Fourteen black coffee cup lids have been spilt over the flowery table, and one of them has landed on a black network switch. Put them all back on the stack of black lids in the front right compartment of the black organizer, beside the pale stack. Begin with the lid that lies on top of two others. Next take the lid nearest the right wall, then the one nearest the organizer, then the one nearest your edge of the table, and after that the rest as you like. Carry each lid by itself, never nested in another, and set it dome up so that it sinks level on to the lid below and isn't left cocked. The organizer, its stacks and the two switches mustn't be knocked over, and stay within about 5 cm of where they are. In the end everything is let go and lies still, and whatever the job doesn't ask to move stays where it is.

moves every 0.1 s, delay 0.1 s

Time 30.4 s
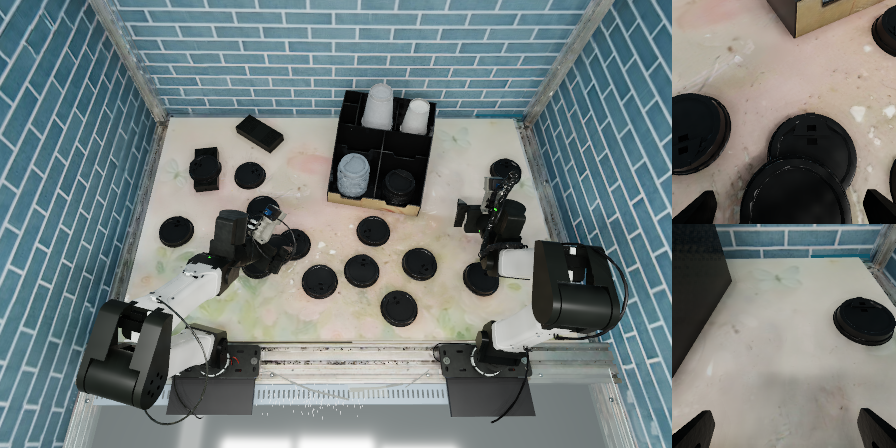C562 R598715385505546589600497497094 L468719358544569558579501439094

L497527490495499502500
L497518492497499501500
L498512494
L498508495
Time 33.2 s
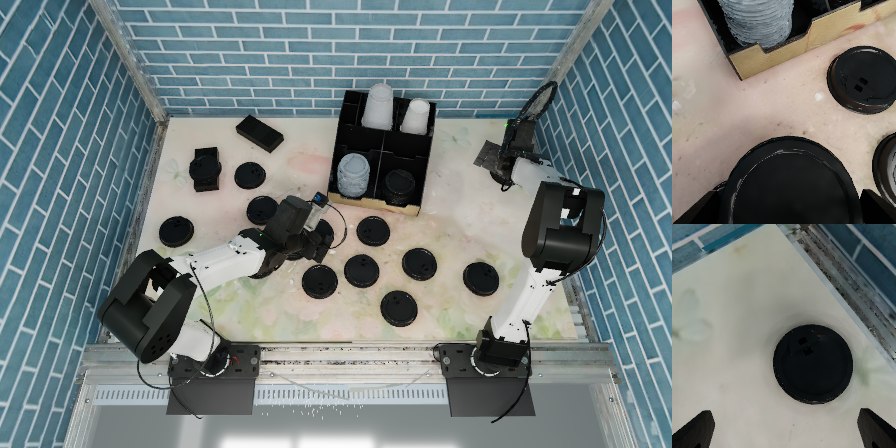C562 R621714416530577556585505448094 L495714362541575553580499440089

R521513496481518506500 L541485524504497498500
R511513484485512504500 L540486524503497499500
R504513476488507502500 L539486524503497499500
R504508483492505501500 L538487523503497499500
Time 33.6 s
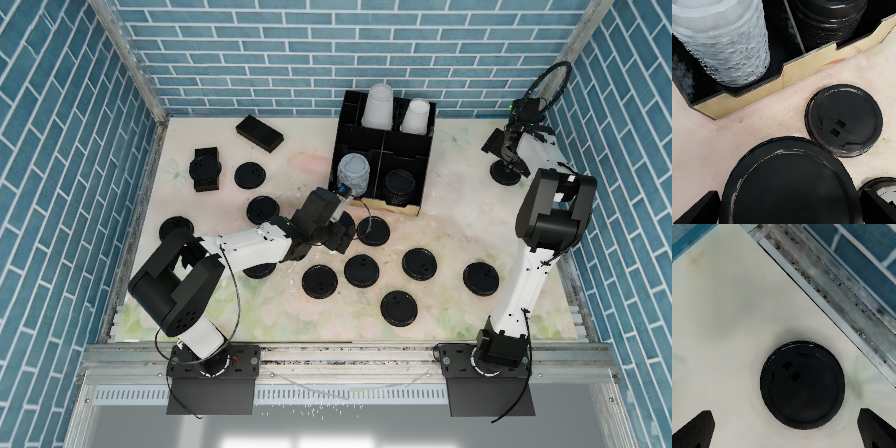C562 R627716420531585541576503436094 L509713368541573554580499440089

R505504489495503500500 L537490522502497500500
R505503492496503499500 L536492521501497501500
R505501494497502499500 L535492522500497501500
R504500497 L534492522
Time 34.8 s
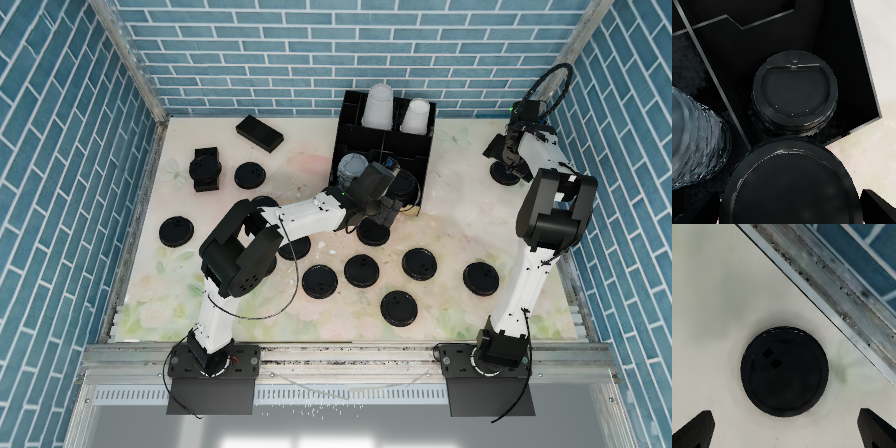C562 R628718416533588535574499433094 L535710384540572556582499443089

L510495507
L509496506
L508496506
L508496506
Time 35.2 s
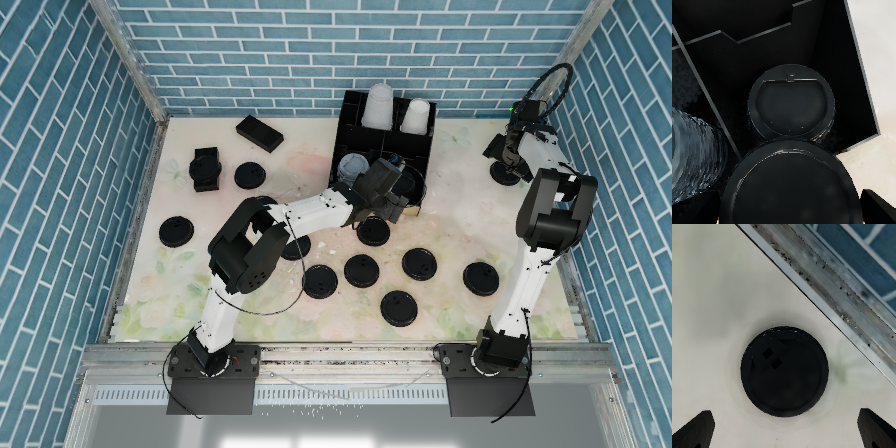C562 R628718416533588535574499433094 L538710386540572556582499443089

L508496506
L506496504
L504495502
L502496501
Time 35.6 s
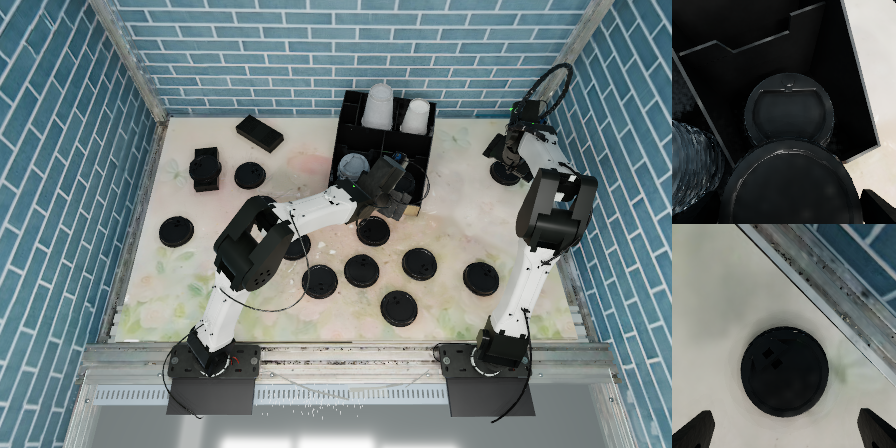C562 R628718416533588535574499433094 L539710388539573556583499444089

L502495501
L503495501
L503495501
L502496501
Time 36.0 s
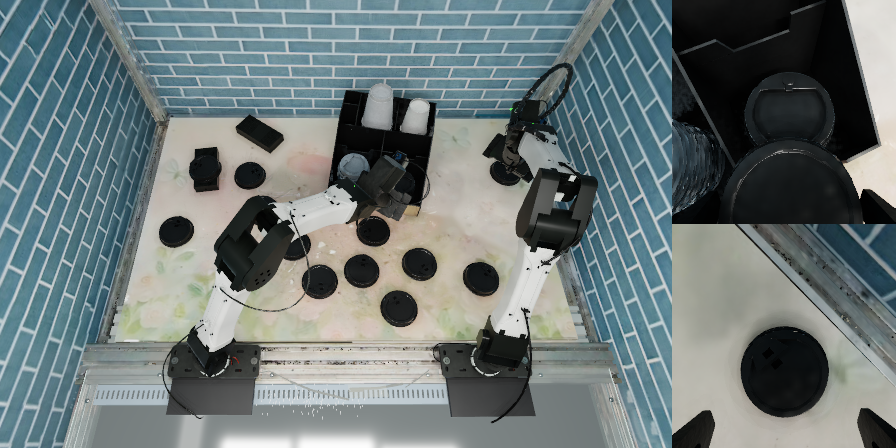C562 R628718416533588535574499433094 L540709388539573556583499444089

hold
hold
hold
hold
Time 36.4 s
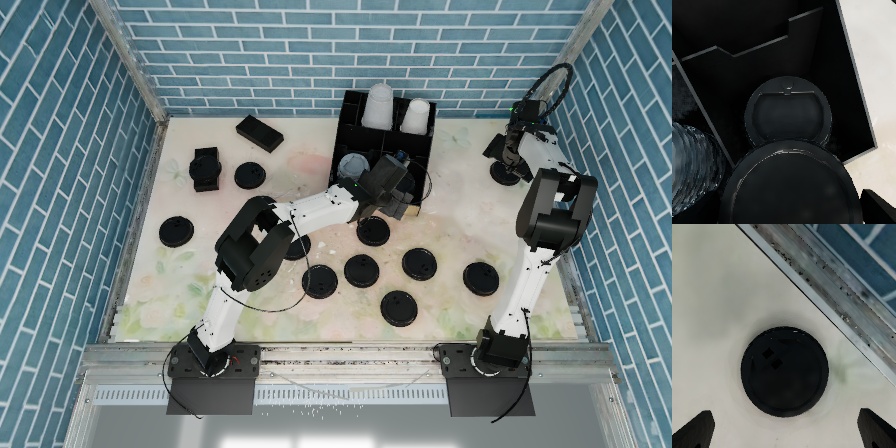C562 R628718416533588535574499433094 L540709388538573557583500444089

hold
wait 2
R505505505502504500500 L503504505498501502500
R510511511503508499500 L505509510496502504500
R513518517503508499500 L510510519496501504500
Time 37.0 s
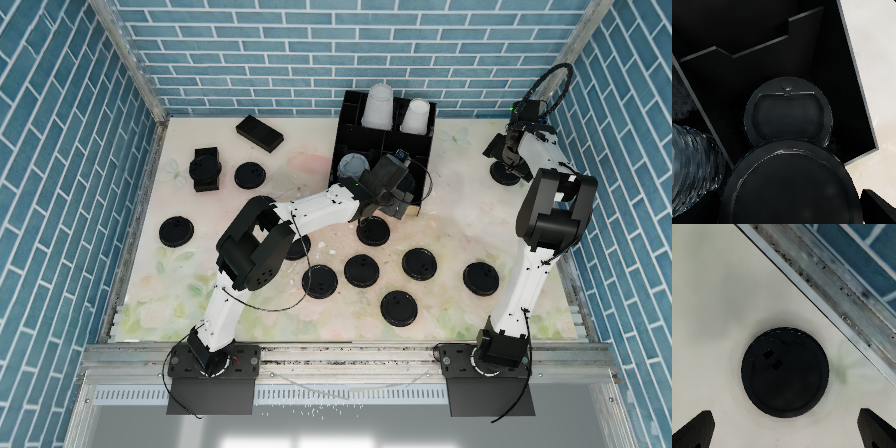C562 R628718417533587535573500432094 L542709390538573556583500444089

R514523520503507499500 L511512523496501504500
R511523511502505499500 L514507528499501501500
R509520503501504499500 L515501532501501498500
R507513498500503499500 L510499526502500497500
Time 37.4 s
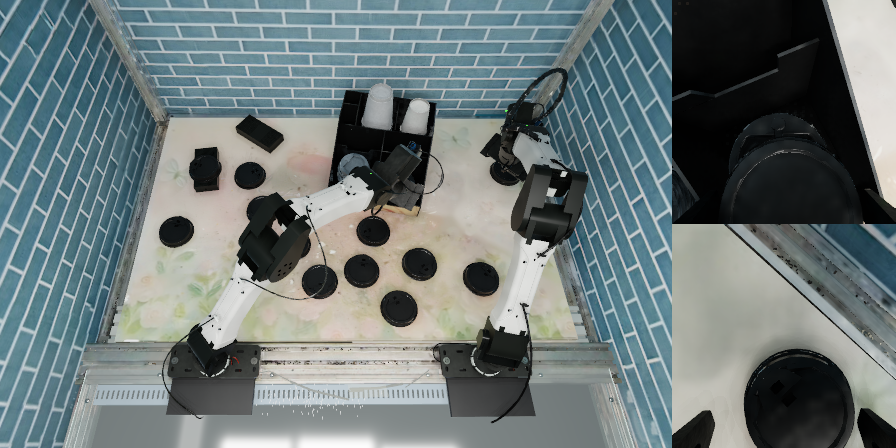C562 R630725422534587535570501429094 L549711398538573557583501444089

R506514496499503499500 L506502519
R505519492497503499500 L502508512500501498500
R504521490496503500500 L500512507499501500500
R504521489496502500500 L496515504
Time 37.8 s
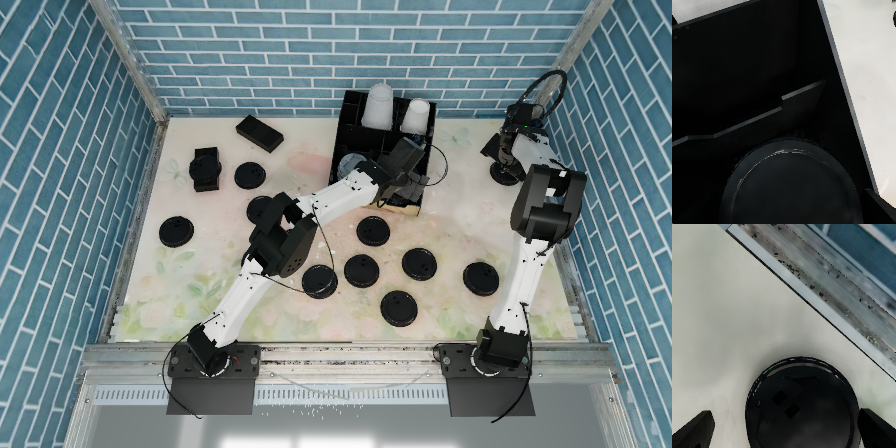C562 R631726423535586536570502429094 L551711402539572558583500444089

R503517489496502500500 L497510504
R503517489496502500500 L497505504
R502517488496502501500 L496505504
R502517488496502501500 L496505503
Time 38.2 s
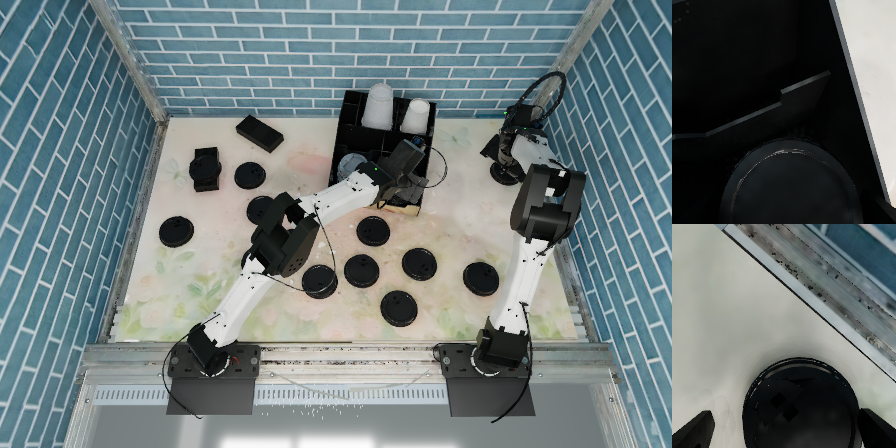C562 R631727423536586537570501428094 L551713402538572558583501444089

R501517488495502501500 L496506503
R501517488495501501500 L495506503
R500517488495501502495 L496505502499501500514
R499516488495501502495 L497503501499501500506
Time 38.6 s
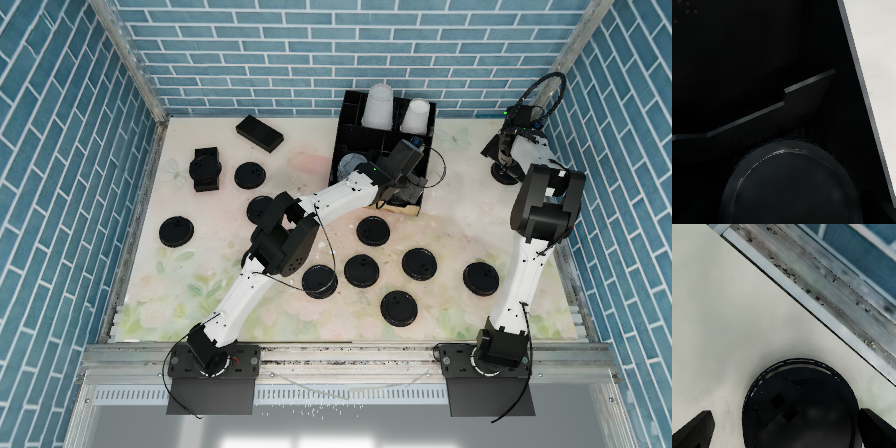C562 R632727423538585537569501428093 L551714403538572558583500444090

R498516488495500503495
R497515489495500504495
R496515489495500504495
R495515490495500505495
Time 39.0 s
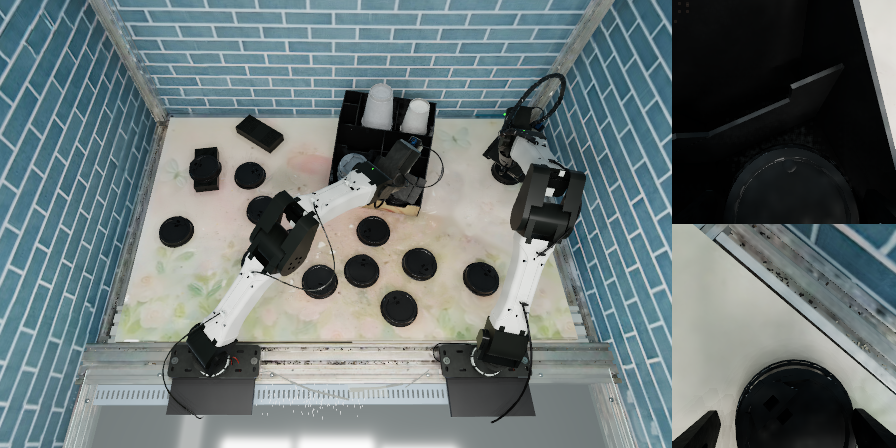C562 R633727423540584536568499427085 L550715403539572557582500443094

R495515490495499505495
R494514491495499505495
R493514491495499505495
R493514491495499505495
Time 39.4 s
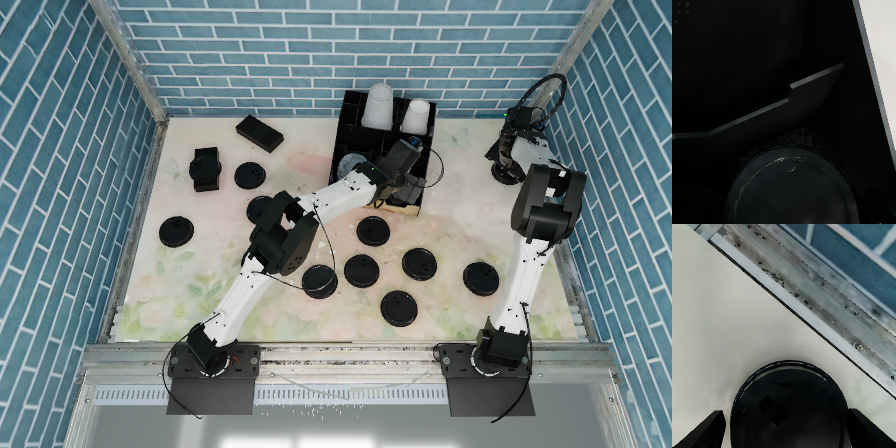C562 R634727422541584536568498426078 L550715403539572557582500443094

R492514492496499506495
R491514493496498506495
R491514493496498506495
R491514493496498506495
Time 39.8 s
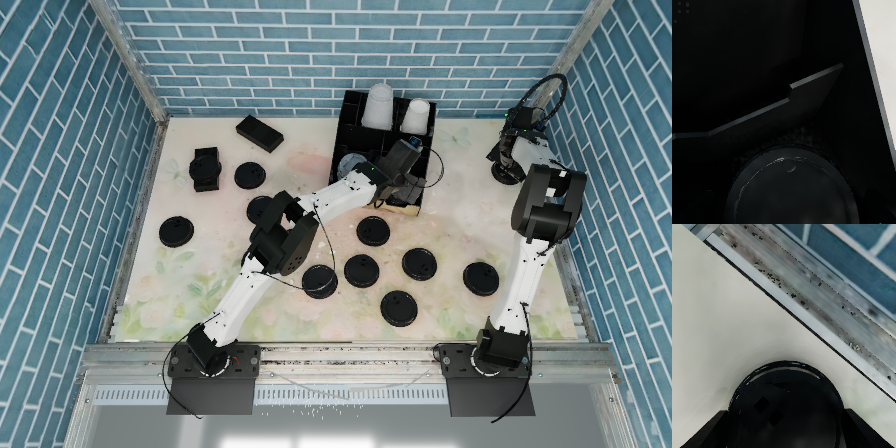C562 R634727422541584535567498426072 L550715403539572557582500443094

R491514492496498506495
R491515492495498506495
R491515491495499505495
R491515490495499505495
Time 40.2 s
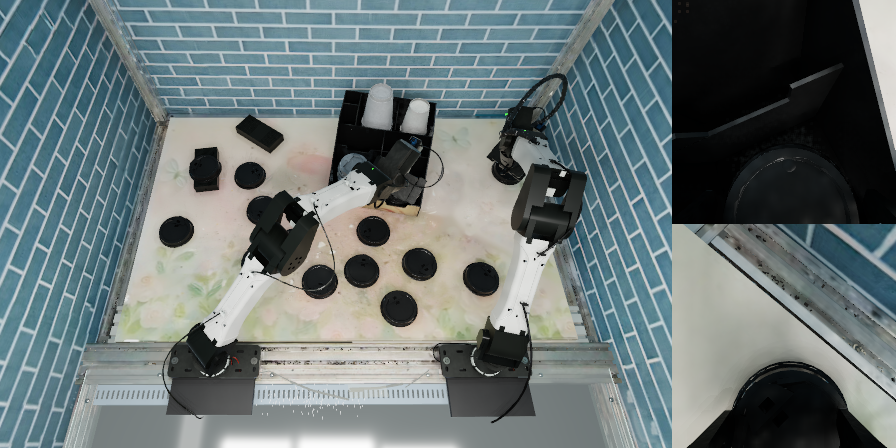C562 R634727423540584537568499426065 L550715403539572557582500443094

R492515490494499505495
R492515489494499505495
R492515490494499505495
R493514490494499505500
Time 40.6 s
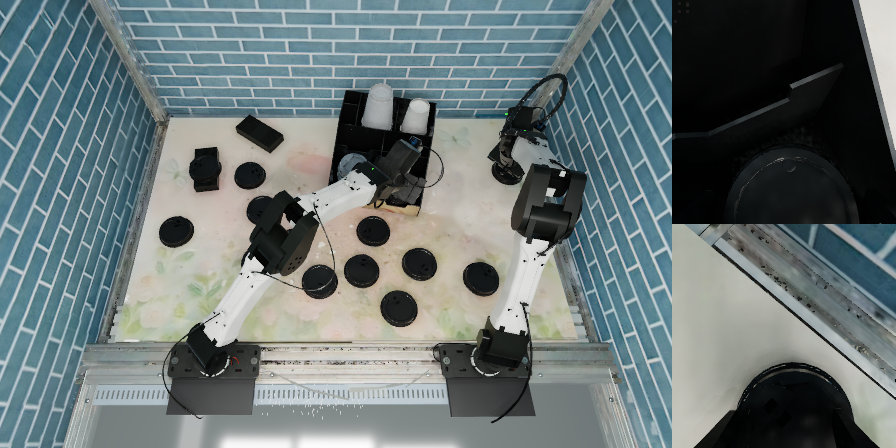C562 R634727423540584537568500426059 L550715403539572557582500443094

R493515489494499504500
R493515489494499504500
R493515489494499504500
R493514489494499504500
R493499490495499504500 L501494501
R493484491496499504500 L501488502
R493476491497499503500 L501485502
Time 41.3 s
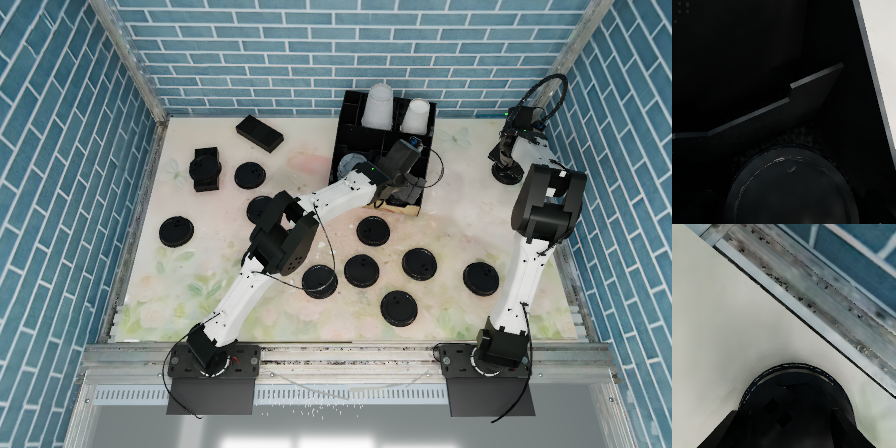C562 R634727423540584537568501426057 L550715403539573557582500443094

R489458488499498502500 L501468504501499498500
R486440488503497501500 L500455504503498497500
R484436489505496499500 L494446502505497495500
R485434494509496497500 L488442499506496494500
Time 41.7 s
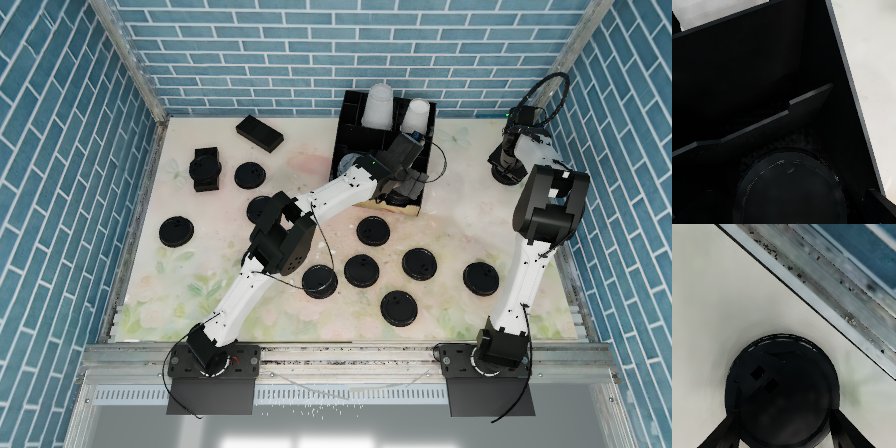C562 R630725417534589530568498427057 L551709403539572557582500443094

R484438498511496496500 L483437497507495493500
R487450503511496496500 L486446499506496493500
R483455499510495496500 L477459497505495495500
R480455495510495496500 L467473494503494497500
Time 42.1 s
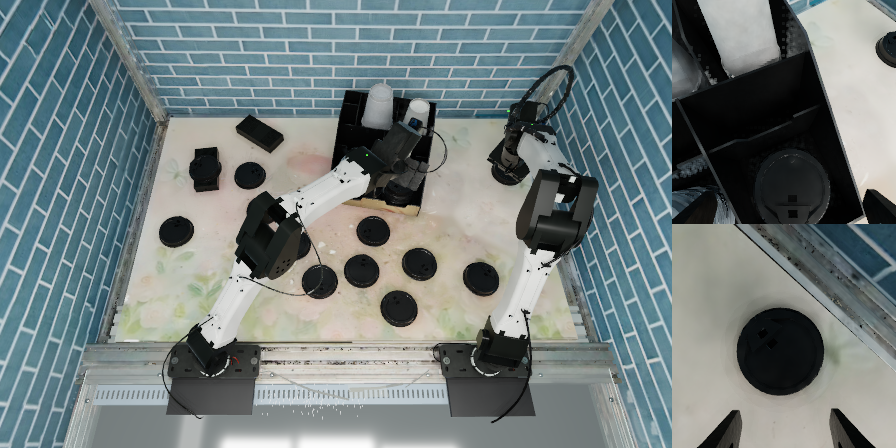C562 R626717412533589531570499429057 L548695401542568561583498445094

R475451491510494496500 L457480491502492498500
R472447493512494496500 L455477494503492496500
R471448493513494496500 L456474495505492495500
R472453491512494497500 L458476495505492495500
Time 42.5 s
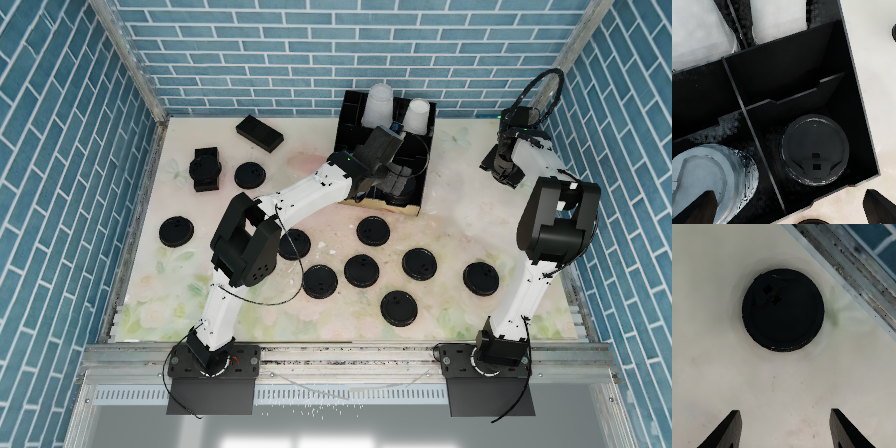C562 R617714404530590531574498433057 L534694396537571561586499449094

R472456492511495497500 L459482495505492495500
R472457493512495497500 L460487494504493496500
R470458493511495497500 L459491494504493497500
R469460491511495497500 L459492494504493497500
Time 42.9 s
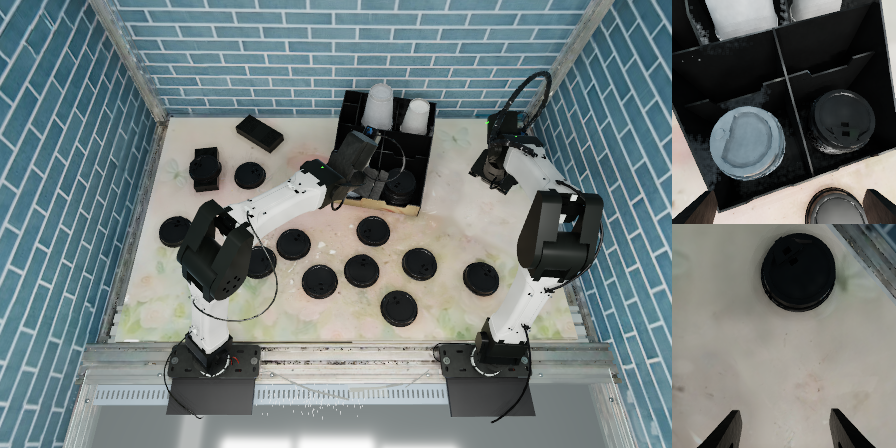C562 R607710397528590533578499438057 L520693392533570563589499454094

R469460492511496497500 L459492493504493497500
R470462491511496496500 L460492493504493497500
R471464493511497496500 L460492493504493497500
R471465493510497496500 L460494493504493497500
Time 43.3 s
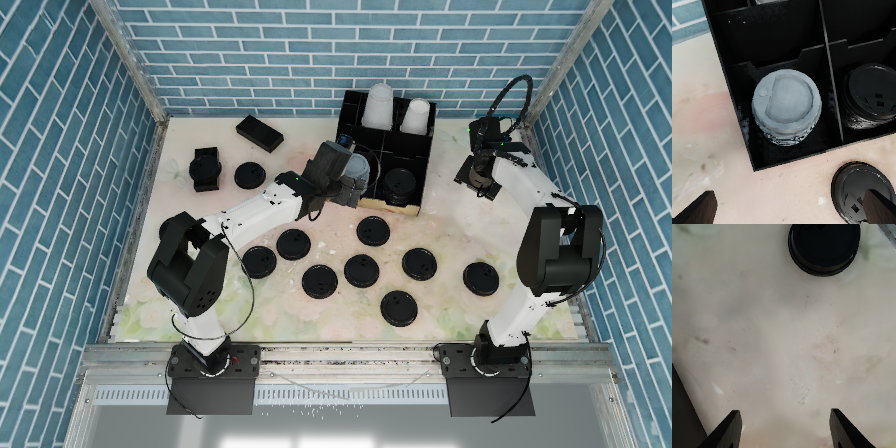C562 R595707391524590536582500443057 L506695387529571564591499459094

R470466495510498497500 L460496493503494498500
R469467495510498497500 L460497492503494498500
R468469496511498497500 L461497492503495498500
R467470497511497497500 L462499490503496498500
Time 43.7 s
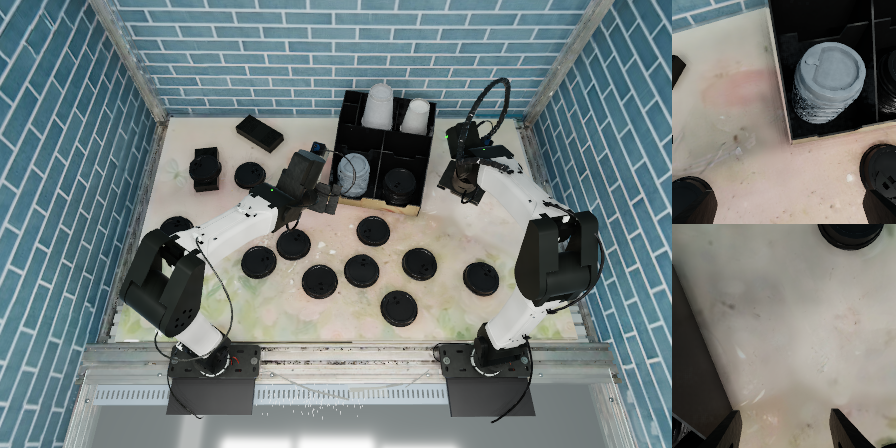C562 R582705386522590537586500449057 L490697382523571566594500467094

R467476500510498497500 L463499490503496498500
R467481503508498497500 L462500491502495499500
R479481506508500497500 L475498495502497499500
R478486509507499497500 L474498495502497499500
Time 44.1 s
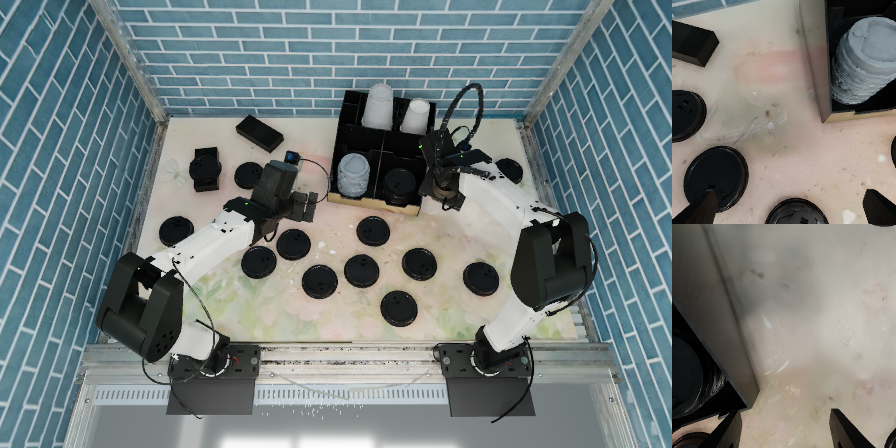C562 R571705383521590537588499453057 L479698378519571567596500473094

R473488512508499497500 L471501493502497499500
R477484515509499498500 L476501494502497499500
R472482516510498499500 L474499494502497499500
R470479518511498499500 L473499493502498499500
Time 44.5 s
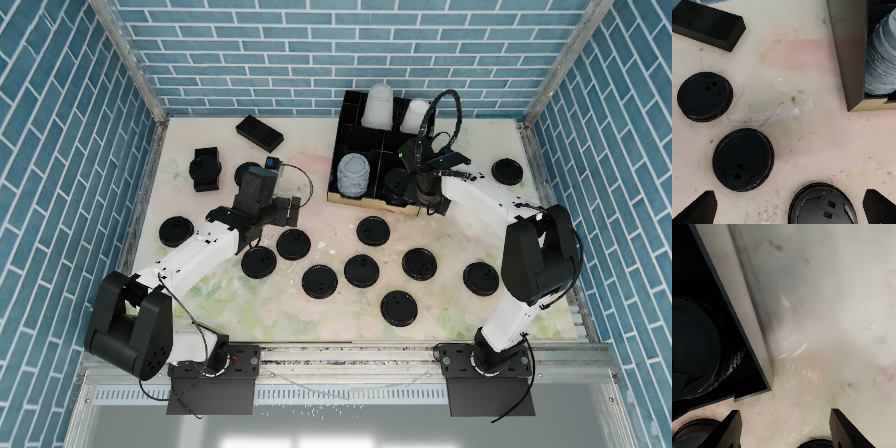C562 R563709381521591535590496456057 L469700375516571568597500478094

R466480520511498499500 L466502491502497499500
R465482519510497499500 L468502491502497499500
R471483518510498499500 L477501493
R479481518510499499500 L483502495501500499500
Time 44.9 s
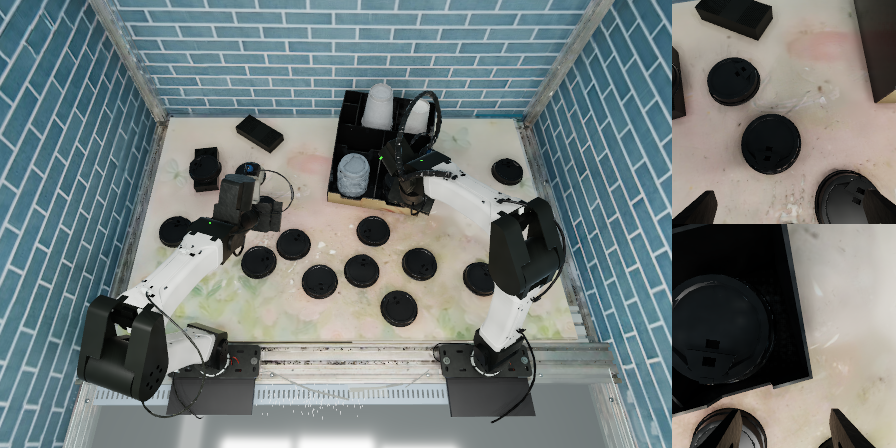C562 R554711382520591536591496459057 L458701372512571569599500483094

R483480518510499499500 L487503497500500499500
R485479518511499500500 L490504497
R486479518511499500500 L492503498499501500500
R487478518511499500500 L493503498
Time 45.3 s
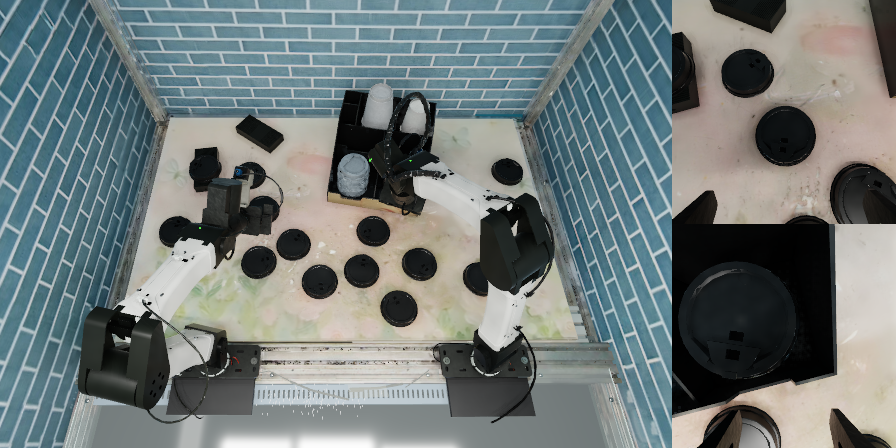C562 R549712383520591536592496461057 L453702371511572569599500485094

R486478519511499500500 L493502498500501500500
R486478519511499500500 L493503497
R486478519511499500500 L493504496499500499500
R488477518511499500500 L495502498
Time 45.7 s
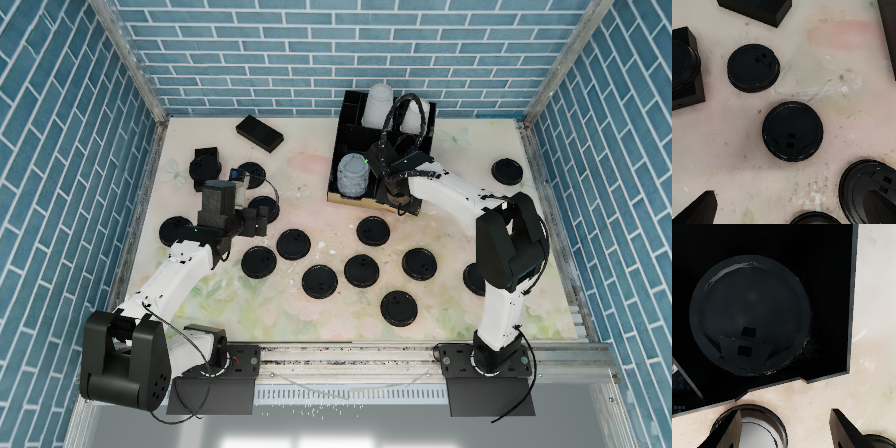C562 R547713383520591536592495461057 L451703370510572569599500486094

R491476518511500500500 L497501499
R493476517511500500500
R493476517511500500500
R494476516510500500500
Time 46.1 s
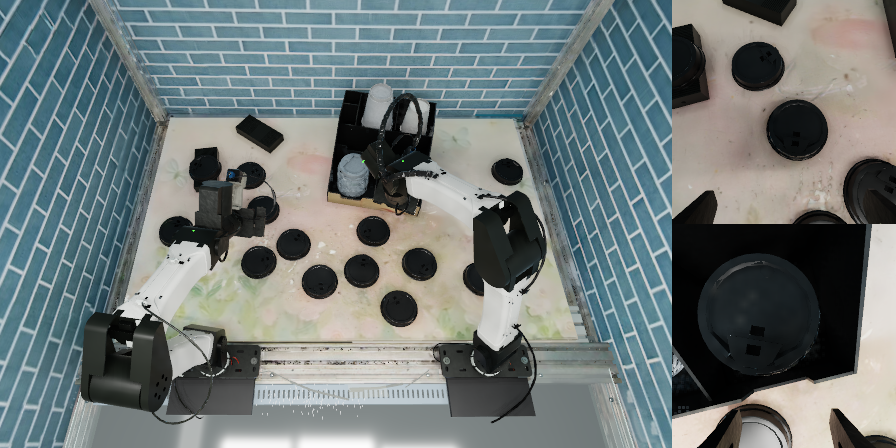C562 R546713384520591537592496462057 L449703370510572569599500486094

R493476516510500500500
R494479514509500500500
R497486509506500500500
R500492505504500500500
